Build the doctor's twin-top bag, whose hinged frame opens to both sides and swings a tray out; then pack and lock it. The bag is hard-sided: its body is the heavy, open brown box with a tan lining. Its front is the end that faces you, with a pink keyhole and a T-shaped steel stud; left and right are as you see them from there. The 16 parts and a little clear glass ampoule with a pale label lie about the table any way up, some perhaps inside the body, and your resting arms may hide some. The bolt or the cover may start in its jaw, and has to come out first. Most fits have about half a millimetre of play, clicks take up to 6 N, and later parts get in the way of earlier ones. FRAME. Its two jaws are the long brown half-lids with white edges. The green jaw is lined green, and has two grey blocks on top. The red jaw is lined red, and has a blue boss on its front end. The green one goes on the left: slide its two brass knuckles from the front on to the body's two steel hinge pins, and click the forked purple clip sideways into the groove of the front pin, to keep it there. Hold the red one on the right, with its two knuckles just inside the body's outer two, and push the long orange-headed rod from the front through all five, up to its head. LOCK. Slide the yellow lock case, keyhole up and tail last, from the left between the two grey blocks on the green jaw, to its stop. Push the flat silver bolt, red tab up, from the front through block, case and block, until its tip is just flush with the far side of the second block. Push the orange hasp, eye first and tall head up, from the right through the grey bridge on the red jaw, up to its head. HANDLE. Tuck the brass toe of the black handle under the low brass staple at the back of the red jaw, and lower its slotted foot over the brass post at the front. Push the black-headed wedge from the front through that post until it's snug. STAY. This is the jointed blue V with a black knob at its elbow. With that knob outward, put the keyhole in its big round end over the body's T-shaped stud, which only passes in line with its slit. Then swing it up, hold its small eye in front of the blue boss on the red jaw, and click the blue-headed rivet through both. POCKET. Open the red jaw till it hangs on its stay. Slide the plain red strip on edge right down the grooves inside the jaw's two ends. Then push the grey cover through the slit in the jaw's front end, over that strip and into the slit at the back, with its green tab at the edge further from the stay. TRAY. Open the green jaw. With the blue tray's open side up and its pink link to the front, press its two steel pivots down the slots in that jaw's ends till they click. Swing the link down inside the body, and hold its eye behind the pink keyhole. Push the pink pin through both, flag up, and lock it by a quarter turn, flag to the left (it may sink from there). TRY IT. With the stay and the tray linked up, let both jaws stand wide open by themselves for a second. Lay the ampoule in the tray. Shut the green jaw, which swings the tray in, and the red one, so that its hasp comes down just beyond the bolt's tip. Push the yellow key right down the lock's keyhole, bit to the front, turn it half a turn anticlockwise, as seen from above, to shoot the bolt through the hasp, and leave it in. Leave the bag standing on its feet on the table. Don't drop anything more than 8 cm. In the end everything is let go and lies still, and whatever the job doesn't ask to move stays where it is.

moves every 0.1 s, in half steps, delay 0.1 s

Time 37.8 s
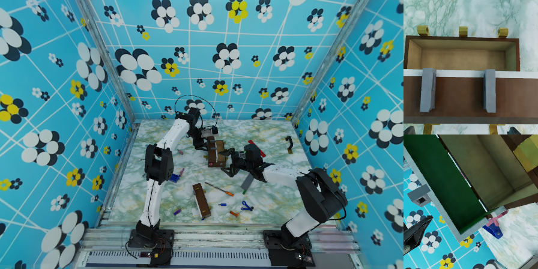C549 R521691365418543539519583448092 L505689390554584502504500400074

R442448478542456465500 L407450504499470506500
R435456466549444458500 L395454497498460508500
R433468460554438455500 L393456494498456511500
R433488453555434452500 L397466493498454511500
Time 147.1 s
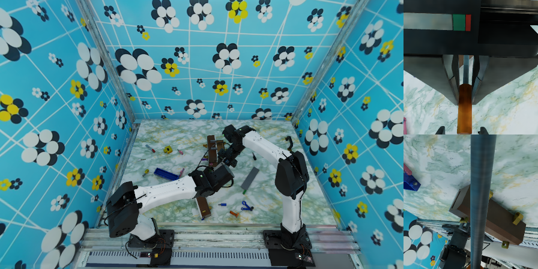C549 R516688348443576468576534444012 L513684343517573566577533445028

L505514511
L505518511
L504516507
L506512501
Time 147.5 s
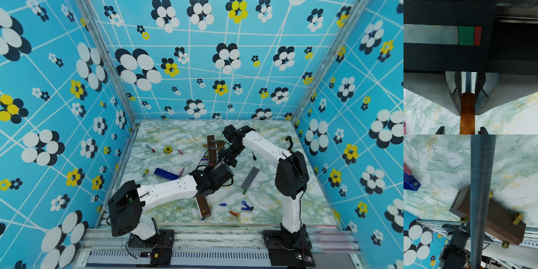C549 R516688348443576468576534444012 L513686346516572567577533446028

L503506498
L502506496
L502506496
L502506496
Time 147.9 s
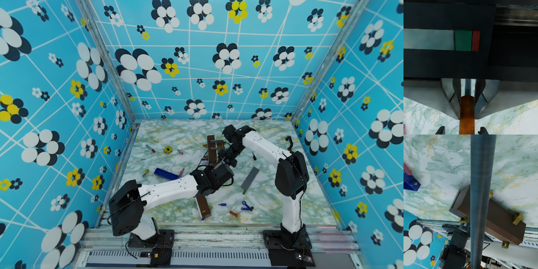C549 R516688348443576468576534444012 L513686346517572567577533445028

L502506496
L502506496
L502506496
L502506496
L502506496
L502506496
L502504496
L502504496
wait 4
L502500496500502500472
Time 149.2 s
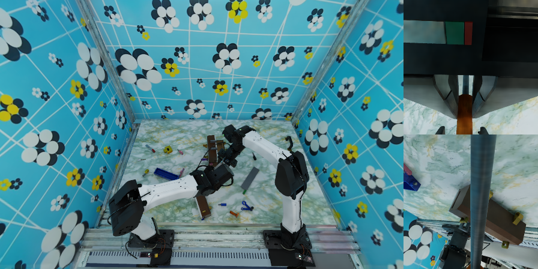C549 R516688348443576468576534444012 L513687345517572567577533445028

L504500495500502500472
L504500495500502500489
L502500496501502502489
L502500496501502502489
hold
R500500500499498498514
R500500500499498498514
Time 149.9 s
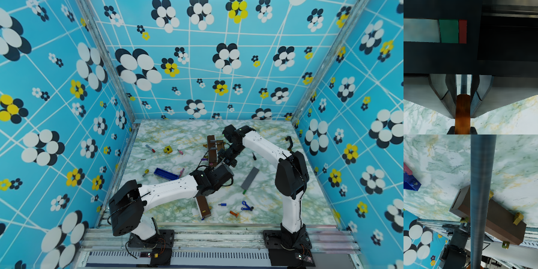C549 R516688348443576468576534444012 L514687345517573567577533445012

R500500500499498498512
L503496501
R498502504 L503494501
R498504504 L503494501
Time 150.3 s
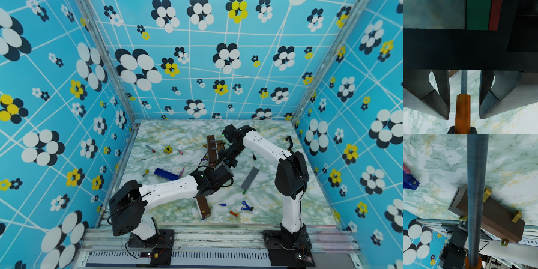C549 R516687348443576468576533444024 L513687345517573566576533444012

R499506503 L503494501
R499508503 L503494501
R504502507 L503494501
R509498511500502500500 L503494501
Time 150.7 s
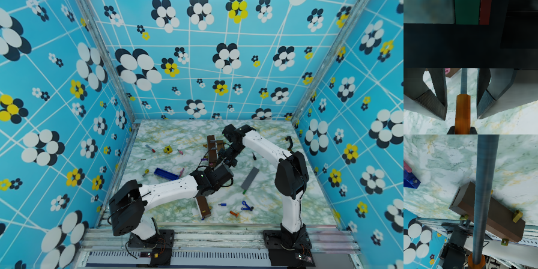C549 R516686348443576467576533445024 L513687345517573566576533444012

R519488514 L501494502
R525480517 L501494502
R528476517 L501494502
R528478517 L501494502
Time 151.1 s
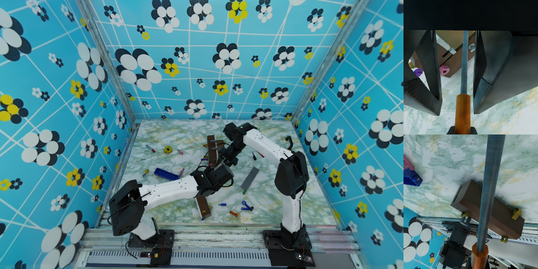C549 R517684349443576468576535445024 L514687345517573566576533444012

R522492507 L501494502
R514502503 L499496503
R510508501 L499496503
R508510504 L499494503
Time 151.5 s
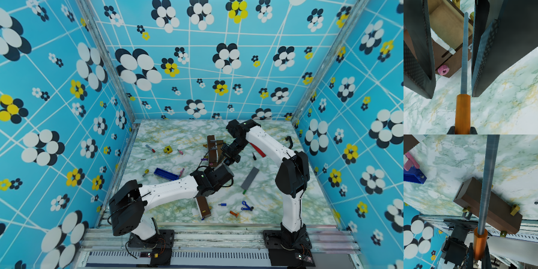C549 R519681350443576468576535445024 L514687345517573566576533444012

R506508506 L499494503
R506508506 L499496503
R506508506 L499496503
R507508507 L499496503
R506508506 L499496503
R506508506 L499496503
R506508506 L499496503
R506508506 L499496503
R506508506 L499496503
R506508506 L501496502
R503508505 L501496502
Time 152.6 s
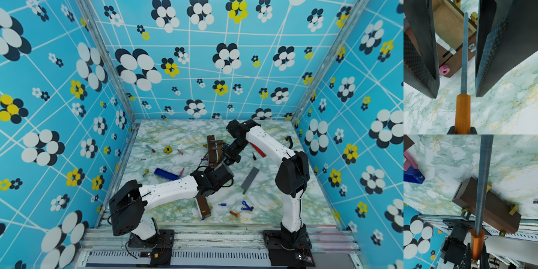C549 R520681350443576468576534445024 L514687345517573566576534444012

R502506503 L501496502
R500504500 L501496502
L501496502
L501496502
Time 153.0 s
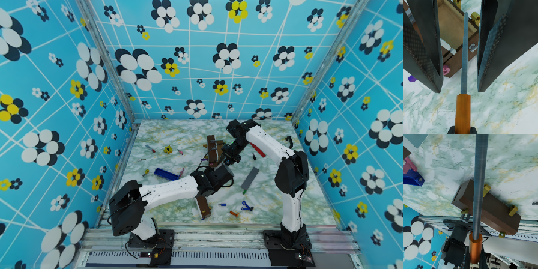C549 R520682351443576468576533445024 L514687345517573567576534444012

hold
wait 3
R499500498 L500488500
R498500497 L500474500
R498500497 L490454507501496497490
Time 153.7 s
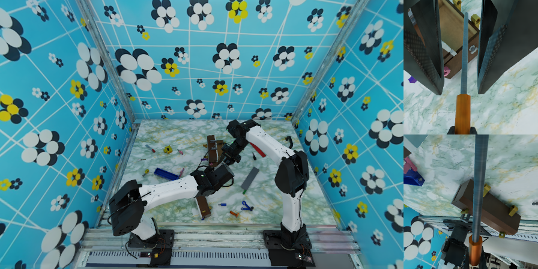C549 R520682351443576468576533445024 L514686345517572567576533444012

R498500497 L476442511501492497490
L453420519501486494490
L433398529502478492490
R499508491502496492500 L413380543506472487490
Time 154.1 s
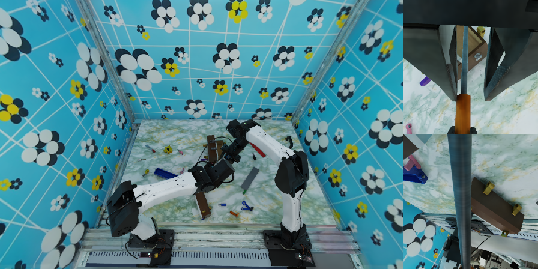C549 R519681351440573468575537444024 L513679346517573566577532444012

R507522481506492480500 L398362553512464482490
R511540466510486465500 L379348563522454479490
R518562450510482453500 L364336573531446475490
R523588425515474432500 L342332584542434473490
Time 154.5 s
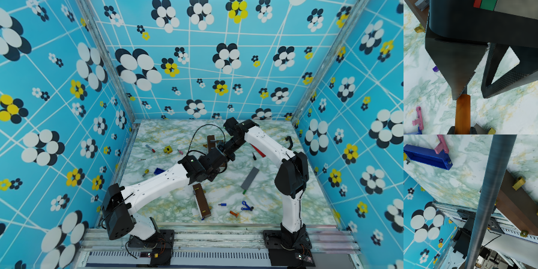C549 R510675352432568472571552452026 L505672347517580557580523444012

R529614402519468413500 L324328596552424470490
R541634377526462397500 L311334605566414469490
R555646354530456385500 L299342617576406469490
R573652330525456378500 L297364624588400471490
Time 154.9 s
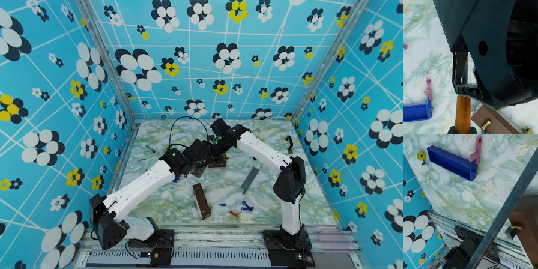C549 R495674352436576491576562479027 L490668345515586548587511452012

R594660304516456372500 L293382629596394475490
R616656283510456369500 L296404634602392481490
R629648267507452369500 L294416642609388488490
R629624274504452378540 L310438637604392494490
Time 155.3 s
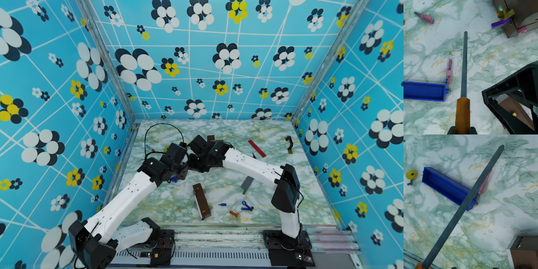C549 R488686338461591513592538506026 L467669348506579561598507482012

R559530397538460437540 L388512552562440488490
R521492484547478474527 L440552522534468490490
R511490505543484486506 L458552516524478489490
R505490511533490492500 L477528515522486490490
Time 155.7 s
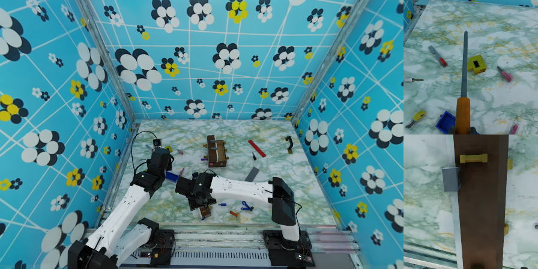C549 R497698312496599514595500530069 L446672358480556580598507520012

R501496509526492495500 L483518514519490490490
R498496516519496500500 L490506511516494492490
R497498517516498502500 L493502507512496492490
R497496514514498503500 L497498507508498495490
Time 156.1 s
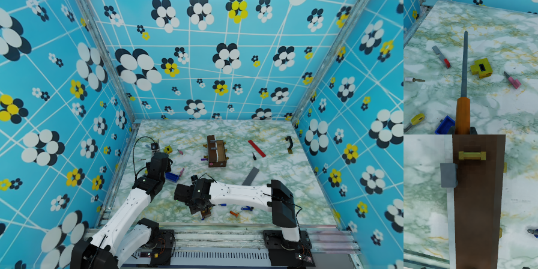C549 R498699311499598521594494533070 L444676359478552582597503524012

R496492512514500503500 L497500502507498496490
R496488512512500504500 L498504501504500495490
R493484512512500504500 L497506499
R495486511512500504500 L497506499
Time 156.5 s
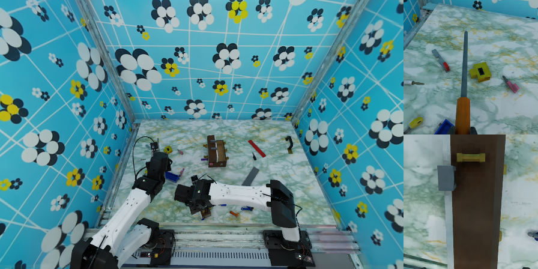C549 R498701312499598522594494533070 L444675359478551583597502525012

R497486509511500502500 L500506500
R497486509511500502500 L500508500
R497486509511500502500 L500508500
R497486509511500502500 L500508500
R497486509511500502500 L500508500
R497486509511500502500 L500508500
R497486509511500502500 L500506500
